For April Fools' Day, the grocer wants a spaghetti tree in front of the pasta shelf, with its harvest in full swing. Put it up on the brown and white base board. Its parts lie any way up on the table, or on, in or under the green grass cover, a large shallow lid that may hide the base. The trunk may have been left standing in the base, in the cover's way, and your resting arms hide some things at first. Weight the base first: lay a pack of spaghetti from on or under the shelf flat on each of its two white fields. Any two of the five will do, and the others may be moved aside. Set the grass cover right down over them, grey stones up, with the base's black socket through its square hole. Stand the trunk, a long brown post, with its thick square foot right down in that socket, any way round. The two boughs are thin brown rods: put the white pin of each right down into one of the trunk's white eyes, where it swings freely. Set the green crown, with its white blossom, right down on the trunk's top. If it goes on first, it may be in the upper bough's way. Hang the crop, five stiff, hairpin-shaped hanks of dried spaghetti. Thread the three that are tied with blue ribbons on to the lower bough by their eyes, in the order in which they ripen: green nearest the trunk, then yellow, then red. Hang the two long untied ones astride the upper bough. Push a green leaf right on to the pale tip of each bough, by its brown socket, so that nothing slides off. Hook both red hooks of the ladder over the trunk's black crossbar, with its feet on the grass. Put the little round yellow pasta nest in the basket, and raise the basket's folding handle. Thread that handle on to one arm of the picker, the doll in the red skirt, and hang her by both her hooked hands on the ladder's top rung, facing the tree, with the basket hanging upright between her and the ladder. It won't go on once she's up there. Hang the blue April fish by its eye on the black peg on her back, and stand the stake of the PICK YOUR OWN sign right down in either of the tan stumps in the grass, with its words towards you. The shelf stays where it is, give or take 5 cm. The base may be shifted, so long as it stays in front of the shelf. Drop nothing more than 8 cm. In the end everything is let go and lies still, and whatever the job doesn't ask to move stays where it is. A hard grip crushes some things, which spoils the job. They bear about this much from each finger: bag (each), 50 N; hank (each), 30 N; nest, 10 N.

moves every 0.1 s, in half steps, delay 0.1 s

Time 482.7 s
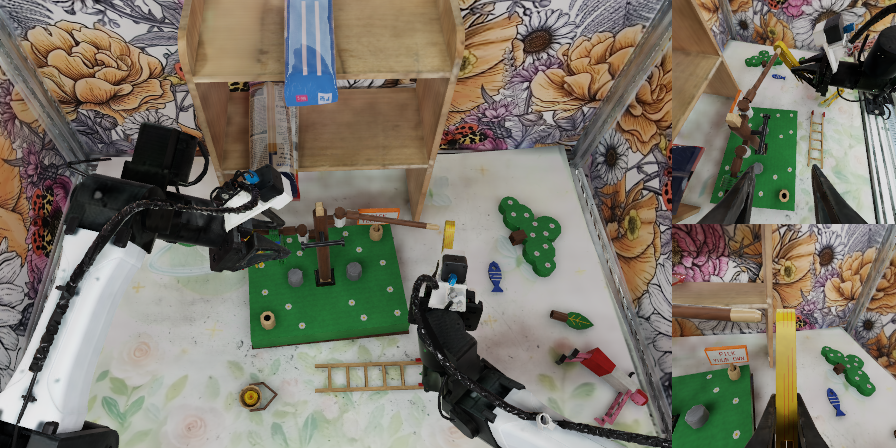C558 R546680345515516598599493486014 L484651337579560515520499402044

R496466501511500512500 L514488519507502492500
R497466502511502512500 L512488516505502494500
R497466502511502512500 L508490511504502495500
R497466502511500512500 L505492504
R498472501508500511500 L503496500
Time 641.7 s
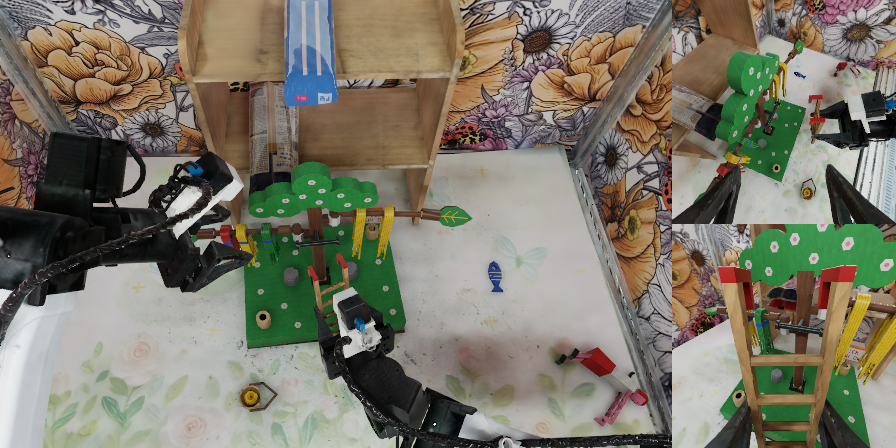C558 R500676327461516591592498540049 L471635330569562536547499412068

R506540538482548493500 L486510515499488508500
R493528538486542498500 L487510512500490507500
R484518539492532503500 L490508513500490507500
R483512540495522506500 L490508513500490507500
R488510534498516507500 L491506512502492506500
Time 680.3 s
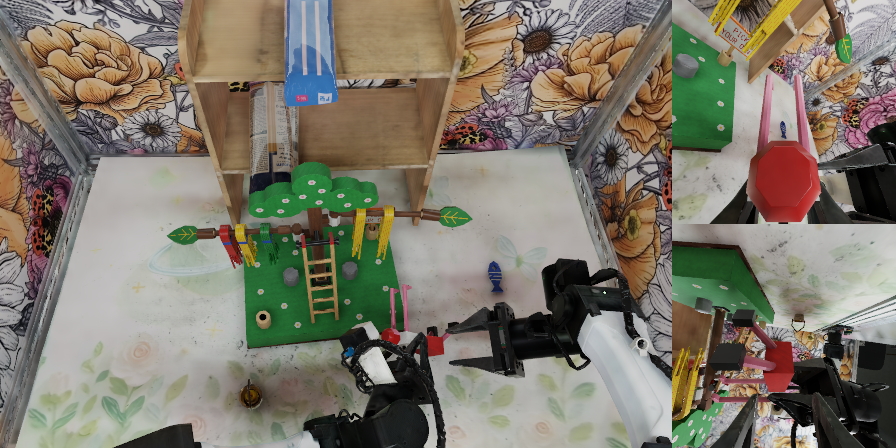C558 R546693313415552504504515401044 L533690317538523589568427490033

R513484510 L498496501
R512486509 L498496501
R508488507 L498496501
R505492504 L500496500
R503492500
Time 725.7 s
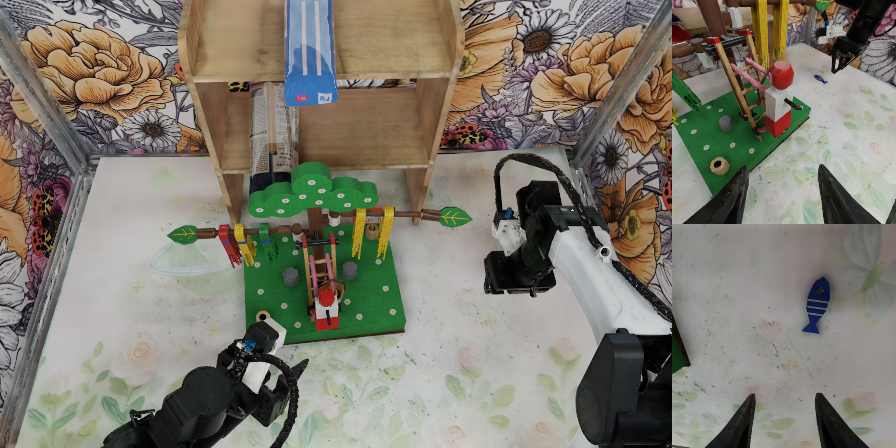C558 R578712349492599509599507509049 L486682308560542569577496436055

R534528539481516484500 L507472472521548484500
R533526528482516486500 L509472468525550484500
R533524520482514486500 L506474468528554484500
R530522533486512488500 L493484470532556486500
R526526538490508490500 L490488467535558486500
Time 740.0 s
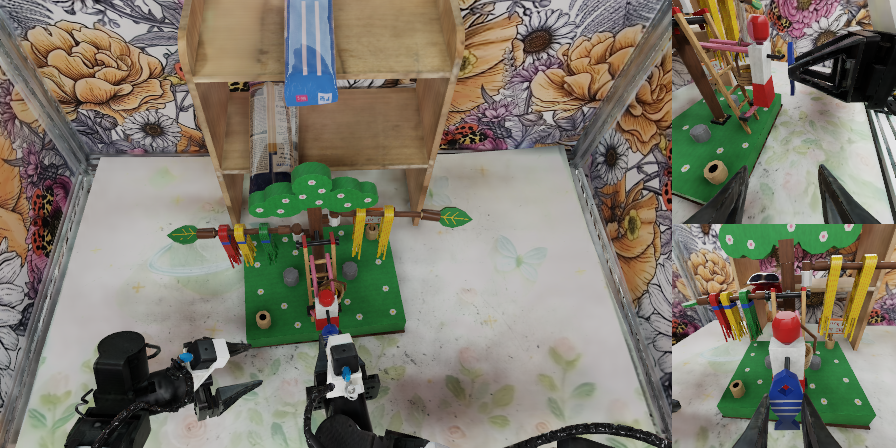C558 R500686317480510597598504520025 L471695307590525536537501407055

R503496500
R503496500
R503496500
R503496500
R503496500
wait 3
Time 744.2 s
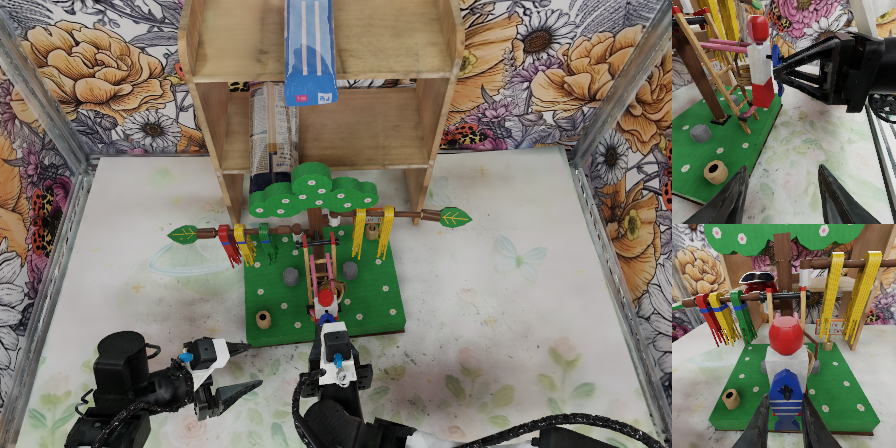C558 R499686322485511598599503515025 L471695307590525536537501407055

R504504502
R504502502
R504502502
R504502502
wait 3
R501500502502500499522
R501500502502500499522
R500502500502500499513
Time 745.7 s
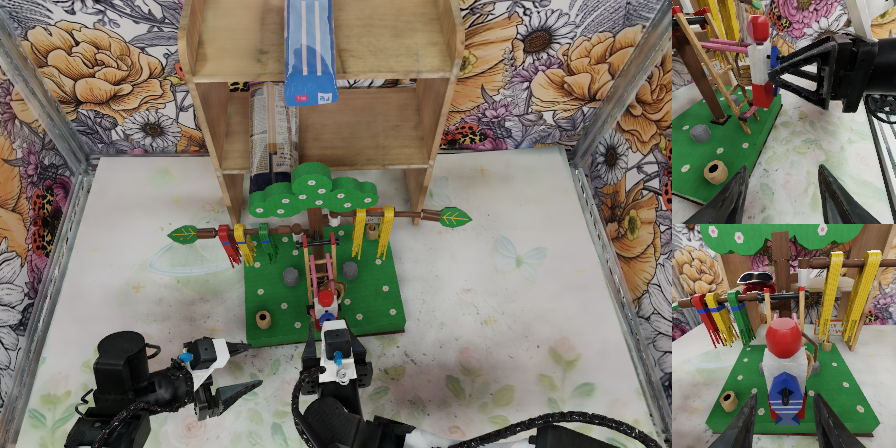C558 R499687322486511598599503514046 L471695307590525536537501407055

hold
hold
R511502482499504498500
R521504464499508498500
R522504469499508498500
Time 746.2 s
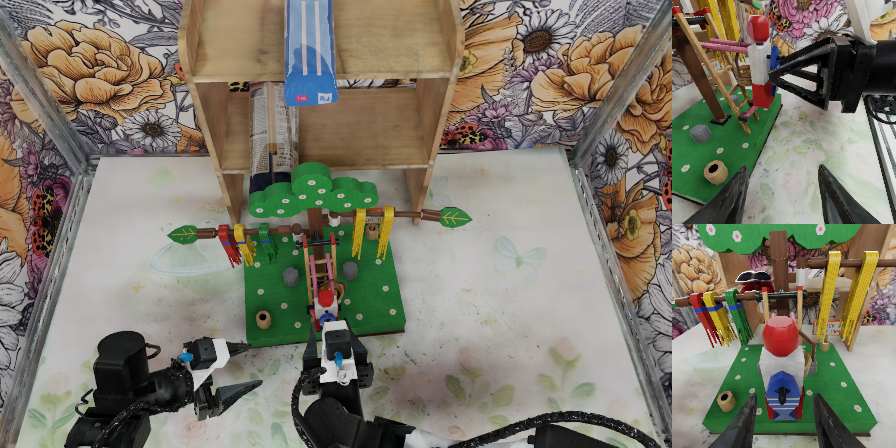C558 R500687322487511599599501513046 L471695307590525536537501407055

R517494462
R515484466
R514480465499502506500
R512482466
R512486473
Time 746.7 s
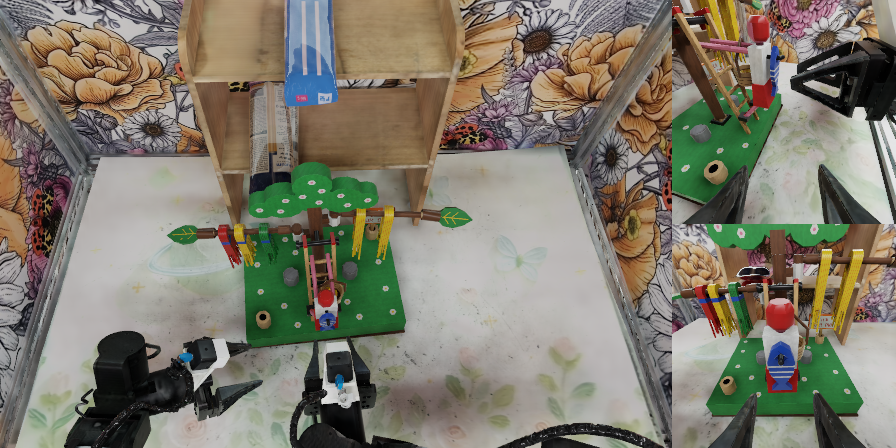C558 R501688315488511599599500512046 L471695307590525536537501407055

R513490478
R511492482
R507488482500500503500
R504484482501498504500
R501482482501496504500
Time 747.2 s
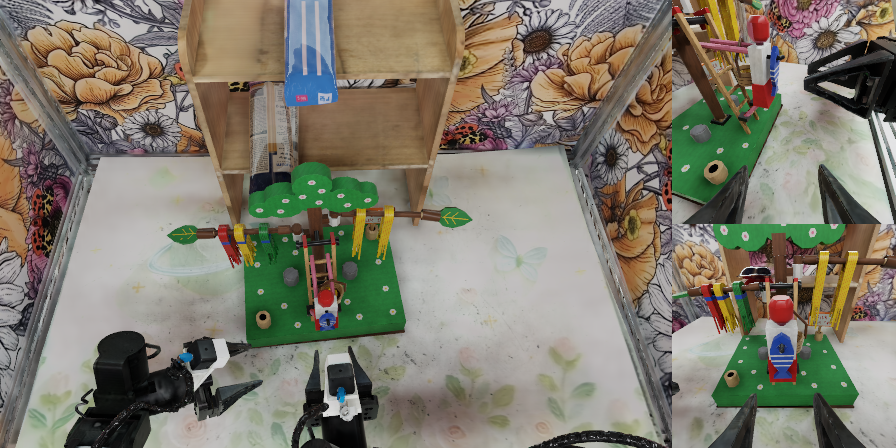C558 R501688311488511599599500512046 L471695307590525536537501407055

R502484486501496504500
R504484492
R506486495
R505484496
R504484495
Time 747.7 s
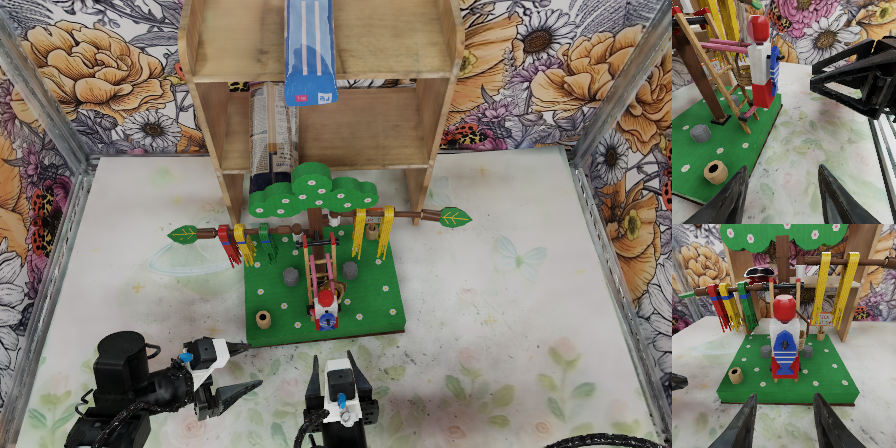C558 R501687309486511598599500514046 L471695307590525536537501407055

R502484496
R502486496
R502494499
hold
hold
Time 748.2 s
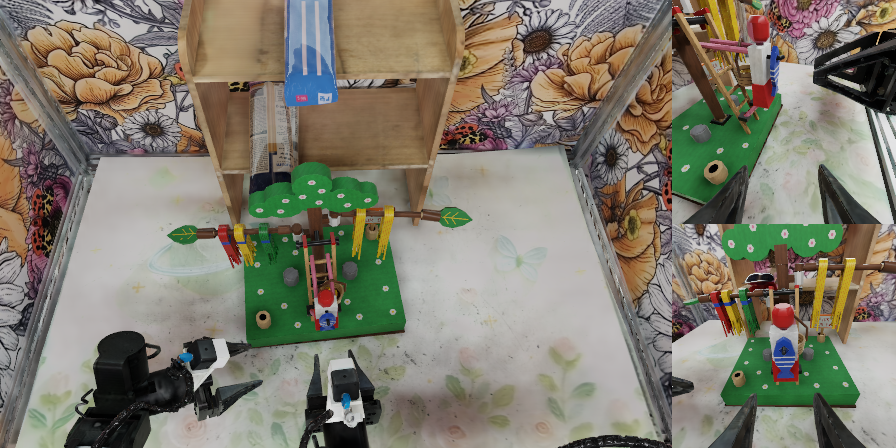C558 R502685309485510598599503514046 L471695307590525536537501407055

hold
hold
hold
hold
hold
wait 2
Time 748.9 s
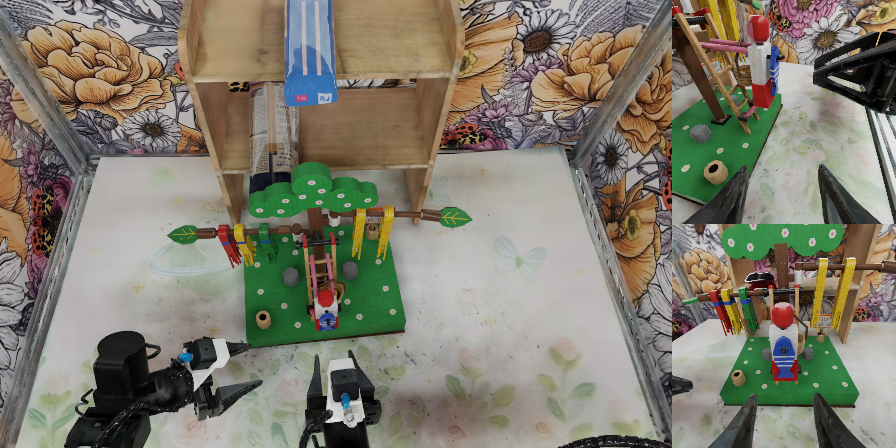C558 R502685309485510598599502514046 L471695307590525536537501407055

hold
hold
hold
hold
hold
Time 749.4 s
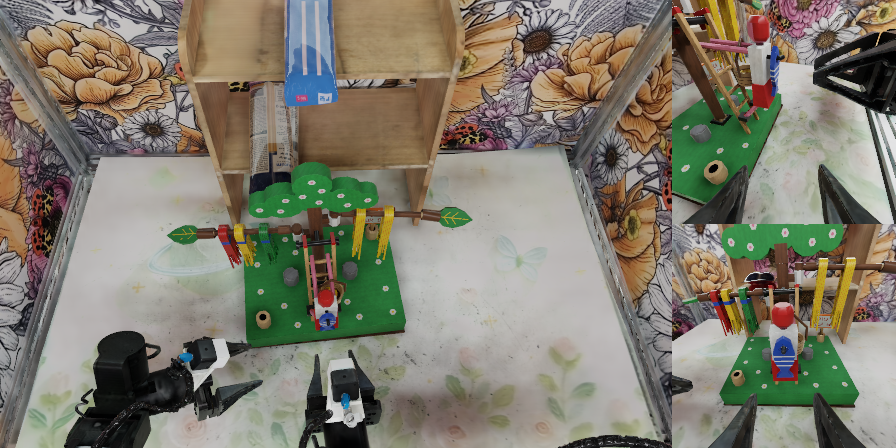C558 R502685309485510598599502514046 L471695307590525536537501407055

done
